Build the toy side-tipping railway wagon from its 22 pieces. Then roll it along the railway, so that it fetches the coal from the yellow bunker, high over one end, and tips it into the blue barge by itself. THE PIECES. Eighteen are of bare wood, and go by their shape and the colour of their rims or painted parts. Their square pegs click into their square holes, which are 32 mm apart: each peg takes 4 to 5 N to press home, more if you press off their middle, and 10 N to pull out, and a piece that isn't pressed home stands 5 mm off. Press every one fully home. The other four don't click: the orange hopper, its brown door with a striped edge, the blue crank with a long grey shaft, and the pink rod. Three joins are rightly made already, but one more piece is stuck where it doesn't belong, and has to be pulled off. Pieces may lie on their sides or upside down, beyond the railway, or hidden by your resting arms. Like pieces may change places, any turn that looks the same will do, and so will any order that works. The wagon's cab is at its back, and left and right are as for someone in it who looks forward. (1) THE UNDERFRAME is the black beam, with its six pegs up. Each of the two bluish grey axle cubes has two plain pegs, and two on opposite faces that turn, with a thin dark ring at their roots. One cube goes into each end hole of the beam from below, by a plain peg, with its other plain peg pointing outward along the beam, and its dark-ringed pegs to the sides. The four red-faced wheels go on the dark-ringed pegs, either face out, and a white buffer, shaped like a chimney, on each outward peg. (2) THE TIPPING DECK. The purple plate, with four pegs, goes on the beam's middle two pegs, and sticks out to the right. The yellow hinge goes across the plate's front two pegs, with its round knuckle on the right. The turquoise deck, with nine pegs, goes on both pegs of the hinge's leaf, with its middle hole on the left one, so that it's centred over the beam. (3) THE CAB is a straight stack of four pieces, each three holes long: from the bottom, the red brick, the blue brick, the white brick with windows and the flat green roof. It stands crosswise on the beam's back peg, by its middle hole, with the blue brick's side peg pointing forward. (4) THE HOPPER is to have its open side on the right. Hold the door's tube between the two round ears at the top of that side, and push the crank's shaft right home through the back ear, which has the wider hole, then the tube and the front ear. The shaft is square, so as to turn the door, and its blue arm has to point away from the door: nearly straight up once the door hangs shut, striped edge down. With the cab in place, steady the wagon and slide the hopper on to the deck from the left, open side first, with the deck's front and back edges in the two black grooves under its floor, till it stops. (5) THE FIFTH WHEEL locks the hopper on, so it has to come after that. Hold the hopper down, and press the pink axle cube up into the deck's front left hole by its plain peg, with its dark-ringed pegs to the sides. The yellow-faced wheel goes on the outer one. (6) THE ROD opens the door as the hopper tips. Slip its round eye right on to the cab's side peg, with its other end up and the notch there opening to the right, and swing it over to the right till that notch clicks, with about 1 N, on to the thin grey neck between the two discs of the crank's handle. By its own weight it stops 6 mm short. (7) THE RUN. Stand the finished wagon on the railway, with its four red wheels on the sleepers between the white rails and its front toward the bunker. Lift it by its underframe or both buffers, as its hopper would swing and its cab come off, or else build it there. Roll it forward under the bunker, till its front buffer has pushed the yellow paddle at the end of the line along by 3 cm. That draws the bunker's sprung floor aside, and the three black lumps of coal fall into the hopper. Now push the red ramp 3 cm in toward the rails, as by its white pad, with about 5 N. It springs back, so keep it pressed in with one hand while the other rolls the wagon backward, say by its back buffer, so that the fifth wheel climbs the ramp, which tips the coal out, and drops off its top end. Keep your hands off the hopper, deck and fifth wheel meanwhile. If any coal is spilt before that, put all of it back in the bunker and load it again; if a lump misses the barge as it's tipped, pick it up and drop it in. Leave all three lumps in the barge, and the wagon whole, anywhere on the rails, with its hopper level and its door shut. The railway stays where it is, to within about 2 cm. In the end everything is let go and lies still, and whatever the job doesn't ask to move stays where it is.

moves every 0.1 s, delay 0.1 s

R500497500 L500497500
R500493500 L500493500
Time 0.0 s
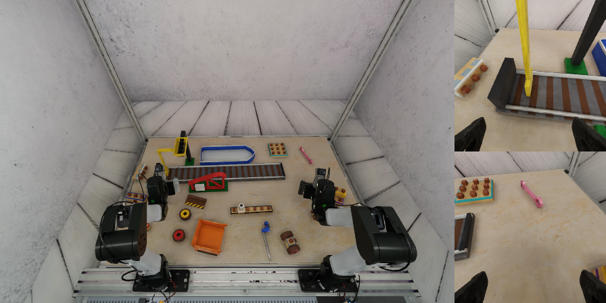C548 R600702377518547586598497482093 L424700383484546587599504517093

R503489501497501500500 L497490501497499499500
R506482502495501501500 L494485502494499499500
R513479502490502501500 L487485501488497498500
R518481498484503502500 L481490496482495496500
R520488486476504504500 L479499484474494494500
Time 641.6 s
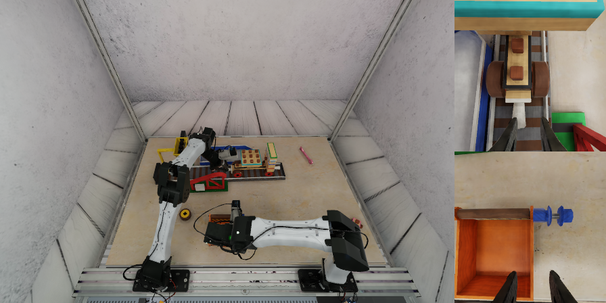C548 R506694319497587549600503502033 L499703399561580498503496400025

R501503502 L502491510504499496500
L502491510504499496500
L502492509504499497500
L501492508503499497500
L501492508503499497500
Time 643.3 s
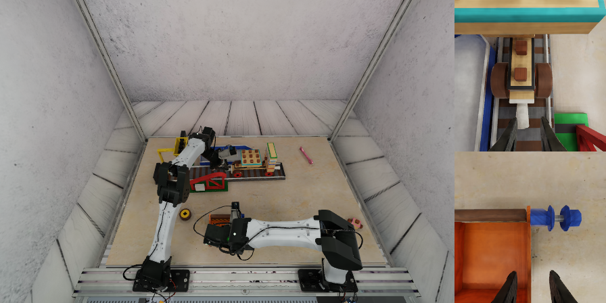C548 R507700320499587550600500501033 L499703400561579500503497400025

R495510504 L501493507502499497500
R496509503 L500494506502499498500
R496507503 L500496505
R497507502 L501499503
R497507503 L501499502
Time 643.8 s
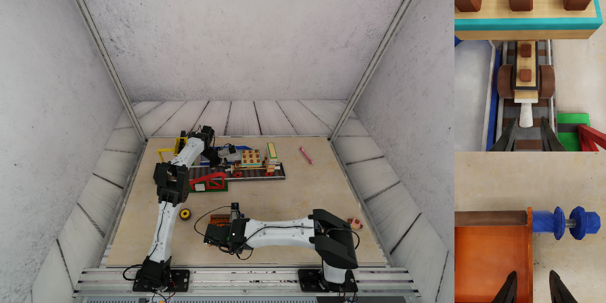C548 R506704322499587550600500501033 L499701401563578501504499400025

R498508503499501501500
R498506502
R498504501
hold
hold
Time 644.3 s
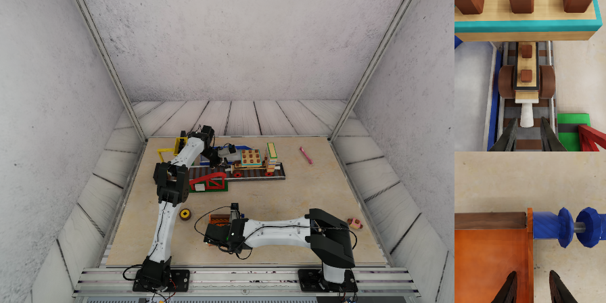C548 R506706323499587550600500501033 L499701402563578501503499400025

hold
hold
hold
R500501499499500500467
R500501498499500500467
R499500498499500500486
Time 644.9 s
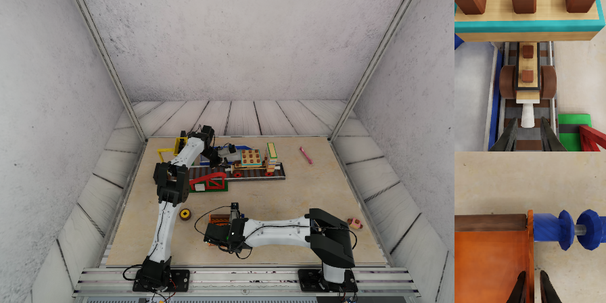C548 R506706323499586550600501500009 L499701402563578502504499400025

hold
hold
hold
R499500498
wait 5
R499497499 L500494500500500500518
R499493499 L501488500500500500518
R499484499 L500478499497497500510
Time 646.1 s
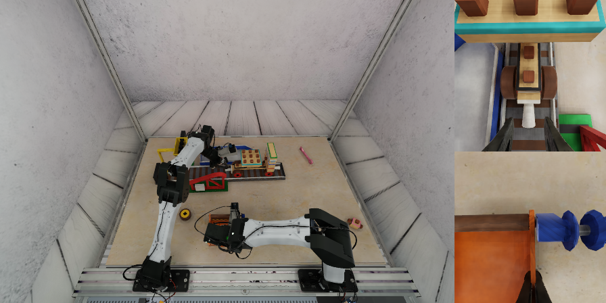C548 R506706323499586550600501500004 L499700402563577502504500400037

R499475499 L499473496493493500500
R502459505500500503498 L498478493485485501500
R504446511501500506498 L497485490477477501500
R511430523502500509498 L496495489470470501500
R518417533504500512498 L495502490466464502500
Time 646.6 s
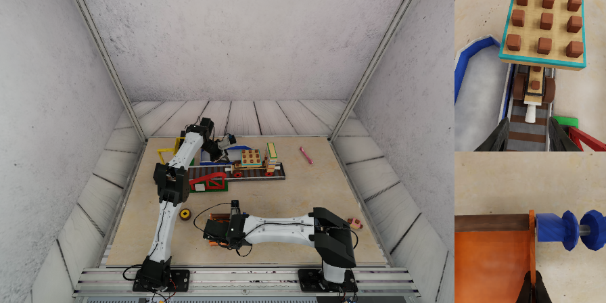C548 R508700323502589546600498500004 L500689404564577505518491402042

R526415545505499512498 L495505491465461502500
R531422553505497509498 L495504493465459502500
R537433559505495505498 L495503495466458503500
R539441562505494503498 L494503494466457503500
R542449560506492502498 L494502494466457504500
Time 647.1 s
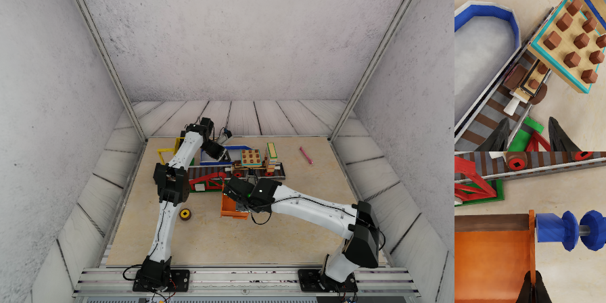C548 R521677343498588547600505495004 L499689403563578503558456431042

R542451557507491502498 L493500494467457504500
R536466553507490501498 L493498495468457504500
R529478550507489500498 L493498496469456504500
R516494543506490501498 L494500497469456504500
R504506540506491501498 L494502498469456504500
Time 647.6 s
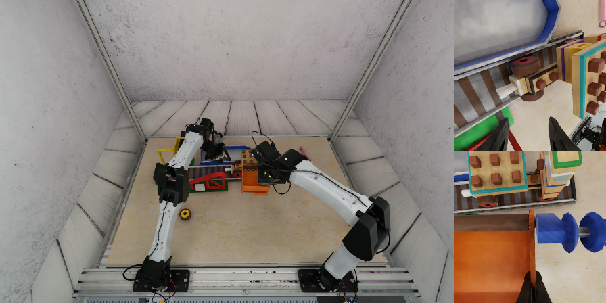C548 R542671365501589545600500497004 L498691402560580502580440490042

R493507532507493503498 L494506498469456504500
R489505523507494504498 L494509499470456504500
R489496516508496505498 L494513499470456505500
R490488514508497506498 L495516500469456505500
R490485512508498506498 L495518499469456505500
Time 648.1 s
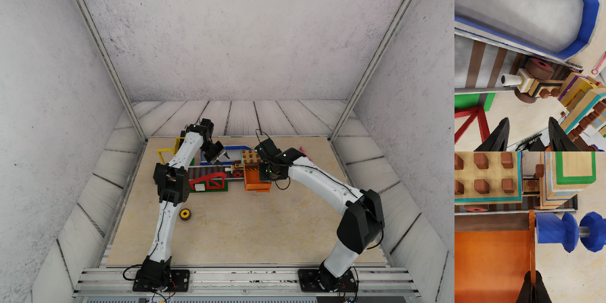C548 R543678371501590544600497503004 L497692402558581503569449551042

R491486511508498505498 L495520499469456505500
R493486511507499505498 L495520499470455506500
R493486510507499505498 L495520499470455506500
R493486510507499505498 L495521498471457506500
R493486510507499505498 L495523497472460506500
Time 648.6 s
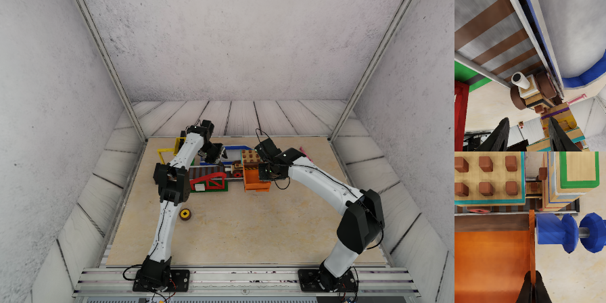C548 R543678372500590545600498504004 L496696403555583503531476592042

R493486510507499505498 L496521496477468506500
R493486510507499505498 L496517496482475506500
R493486510507500505498 L497513496488484506500
R494487509507500504498 L498509496493490506500
R496488507506500504498 L498507496496495505500
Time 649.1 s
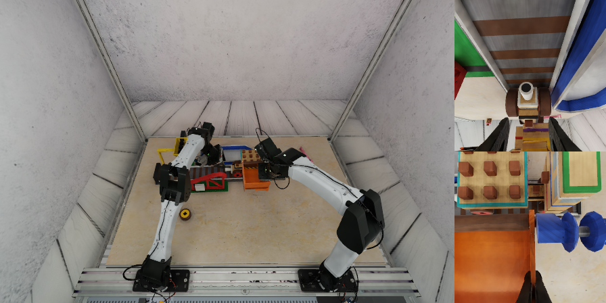C548 R542677373498589546600499505004 L495700404553585502499499600042

R497489505505500503498 L498506495498498505500
R498490504504500503498 L498506495498499505500
R498490503504500502498 L498506495498499505500
R499490503504500502498 L498506494498499505500
R499491503504500502498 L498506494498500505500
